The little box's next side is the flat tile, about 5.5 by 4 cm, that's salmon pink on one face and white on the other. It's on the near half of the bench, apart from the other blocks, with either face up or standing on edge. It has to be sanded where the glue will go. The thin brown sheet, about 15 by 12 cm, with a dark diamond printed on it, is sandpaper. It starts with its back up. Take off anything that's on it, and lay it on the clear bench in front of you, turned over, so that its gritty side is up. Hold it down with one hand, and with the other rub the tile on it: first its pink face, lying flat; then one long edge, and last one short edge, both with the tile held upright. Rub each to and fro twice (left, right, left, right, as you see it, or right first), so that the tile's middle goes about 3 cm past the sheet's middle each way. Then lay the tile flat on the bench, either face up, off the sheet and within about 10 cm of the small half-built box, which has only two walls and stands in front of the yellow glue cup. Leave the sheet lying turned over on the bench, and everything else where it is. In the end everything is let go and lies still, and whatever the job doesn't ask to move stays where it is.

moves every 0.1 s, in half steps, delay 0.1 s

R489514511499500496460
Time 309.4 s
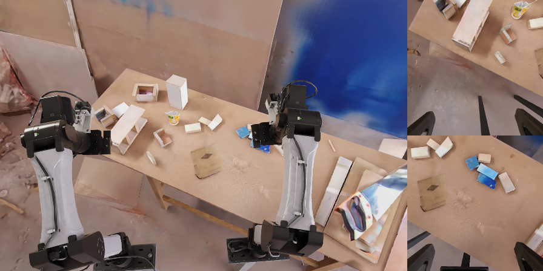C555 R547663361498588548600498507092 L412660350495586550600502507092

R479528525499502492460
R462544535499502492460
R451552541497504492480
R449554545499506494490
R468536536501508494500
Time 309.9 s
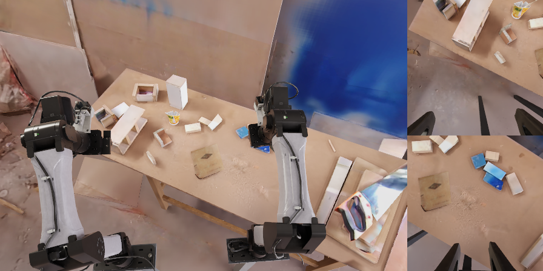C555 R540670364498590544599496512034 L412660350495586550600502507092

R467538529499508496500
R461542525496506499500
R444556521490502501500
R456550518490504501500
R456550518492504499500
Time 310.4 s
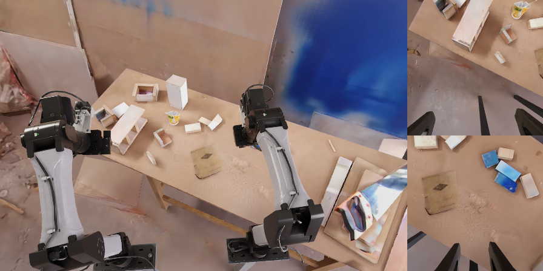C555 R530679368498592540599497513034 L412660350495586550600502507092

R452550516492504499500
R440560516488502500500
R453552514490504499500
R455554512488504498500
R453556510488504498500
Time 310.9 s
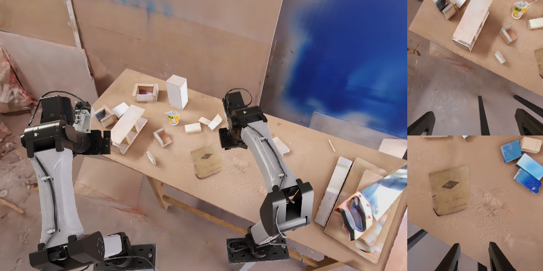C555 R520689371496595532599499515034 L412660350495586550600502507092

R443566512486502498500
R455556508488502498500
R457556508487502496500
R450558507485502496500
R440568506483500496500
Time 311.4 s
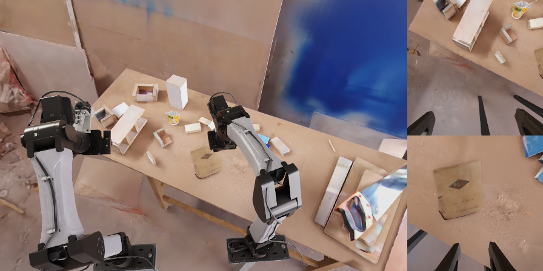C555 R510700373496597524599500516034 L412660350495586550600502507092

R450552507488500498500
R449544511490502499500
R445540513488502500500
R433552513484500498500
R446546505486500498500
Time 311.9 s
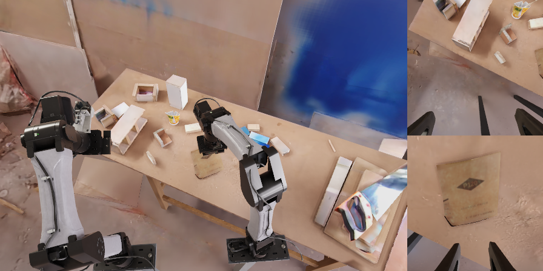C555 R501712374499599514598498518034 L412660350495586550600502507092

R450544503486500500500
R452536504488500500500
R448536507488500500500
R454538500488500500500
R463530493488500500500
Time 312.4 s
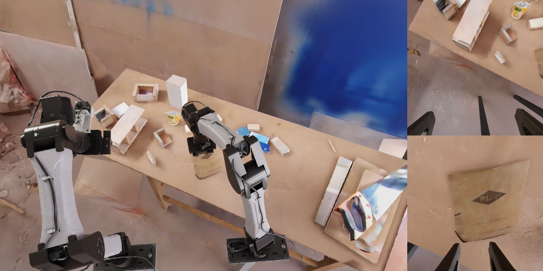C555 R492721378501600508598497520034 L412660350495586550600502507092

R469522496490502499500
R471516498492502501500
R475516495492500499500
R479516491492500499500
R479516493492500499500
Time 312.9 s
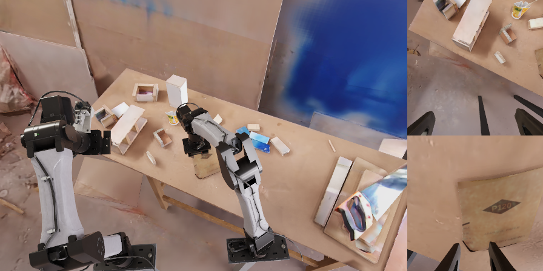C555 R488726379501600505598498520034 L412660350495586550600502507092

R479516493492500499500
R479518493492500499500
R482514488492500499500
R486510486492500499500
R488504487492500501500
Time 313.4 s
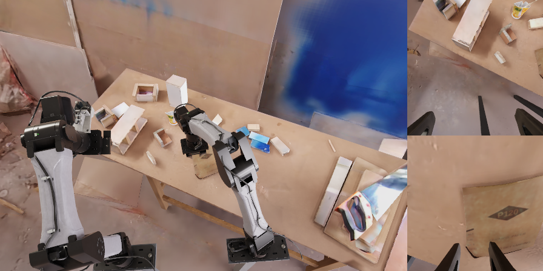C555 R486728380502600504598497520034 L412660350495586550600502507092

R488504487492500501500
R490504487492500499500
R492506487492500499500
R494506485492500499500
R500504482492500497500
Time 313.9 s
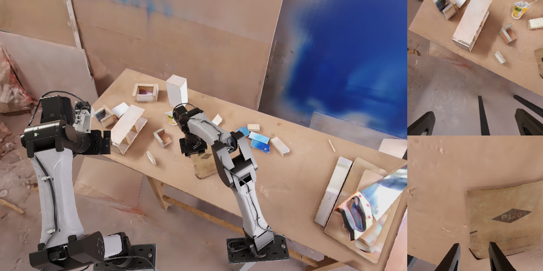C555 R484728380501600504598498520034 L412660350495586550600502507092

R502500488
R503500494
R503500496
hold
hold
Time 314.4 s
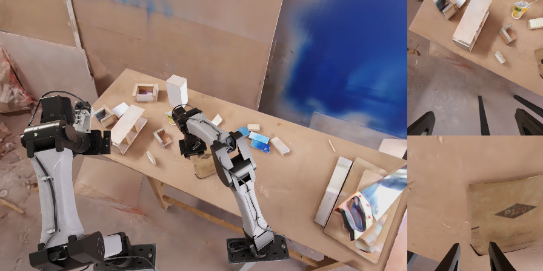C555 R484728379502600501598498520034 L412660350495586550600502507092

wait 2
R498520502
R496536503502502500500
R496536503
R494542503
R493540507
R493540509
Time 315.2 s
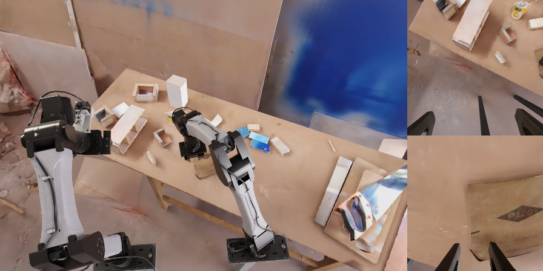C555 R484732378503600500598497520034 L412660350495586550600502507092

R495534509
R495532509
R497528506
R497526506
R499528504
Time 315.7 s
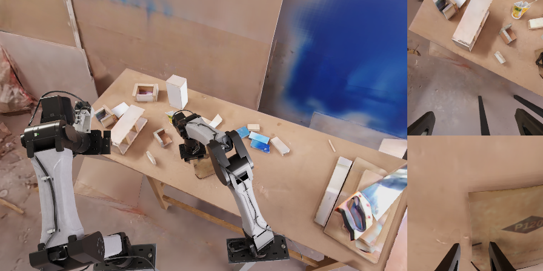C555 R484736378502600500598498519034 L412660350495586550600502507092

R497530506
R499528504
R499524504
R499518504
R499514504
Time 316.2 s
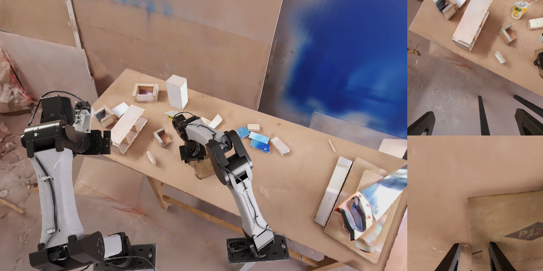C555 R484739378502600500598498519034 L412660350495586550600502507092

R499514504
R499514504
R499514504
R499512504
R500512502
R500512502
R500512502502500500466
R500510502502500500466
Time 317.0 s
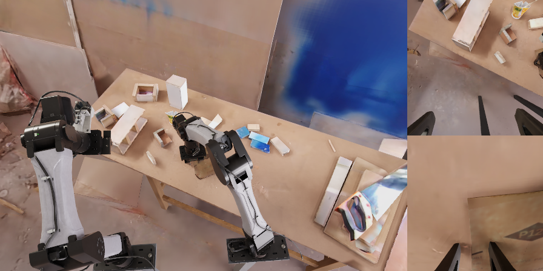C555 R484739378503600501598497519024 L412660350495586550600502507092

R494512501501500504486
R498512500500500502491
R498510500500500500491
R498510500500500500491
R498510500
R500510500
R498490502
R498472500
R504442501
R511412505
R523384505
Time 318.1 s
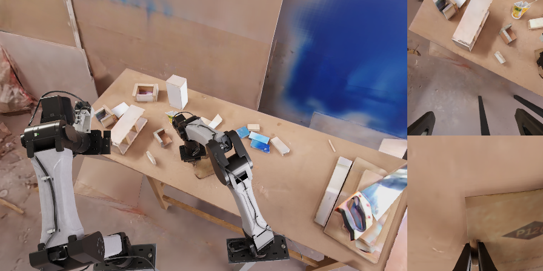C555 R484738379503600501598497519009 L412660350495586550600502507092

R535366505
R540368501
R545372502
R538398499
R528424496
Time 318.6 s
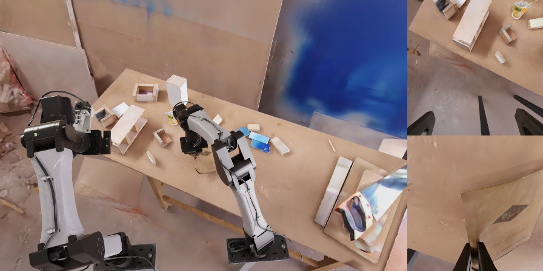C555 R486725380503600500598497518009 L412660350495586550600502507092

R521440493
R518444498
R514444500506498503491
R514444502507498505491
R513448504507498505491
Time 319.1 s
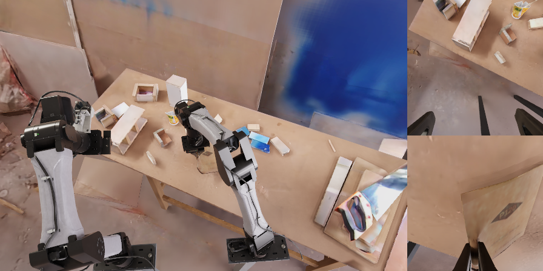C555 R488722379504600498598496519009 L412660350495586550600502507092

R509462505504500503491
R503484504
R500504498
R499512496
R498512498
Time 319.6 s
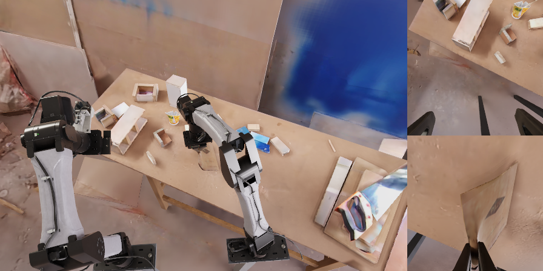C555 R490715380502600502598498519009 L412660350495586550600502507092

R498512498
R498510498
R498510498
R498510500
R498510500
R498510500
R498510500
R500510500
R500510500
R500508500
R500506500
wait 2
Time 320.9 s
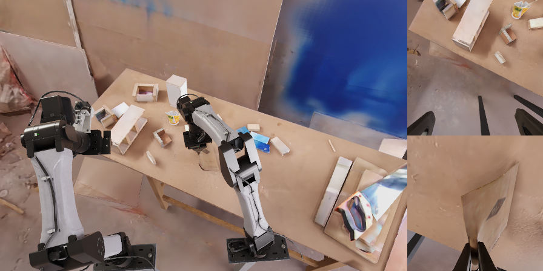C555 R490716379502600501598498519009 L412660350495586550600502507092

hold
R501478496500502502491
R505454491498506502491
R492428515510512513491
R479406541521518523491
R481410555528526531491
R487420556530532532491
R497432553533540534491
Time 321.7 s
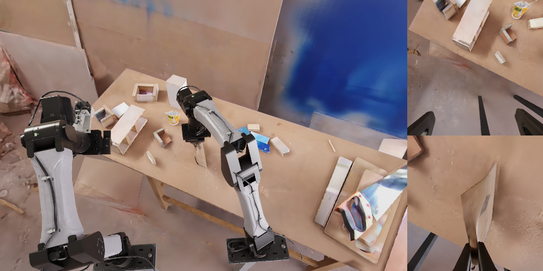C555 R487708384495600506599504513009 L412660350495586550600502507092

R499430553535544538491
R503432550537546537491
R503432556539548539491
R504436558539550539491
R504436558539550539491
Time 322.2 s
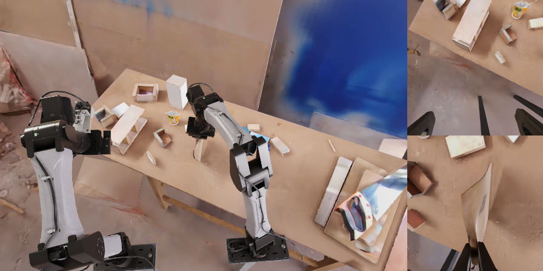C555 R489706390484597520598519489009 L412660350495586550600502507092

R506434560539550539491
R508430559541550539491
R508428559542552541491
R510426559544552541491
R512424561543552539491
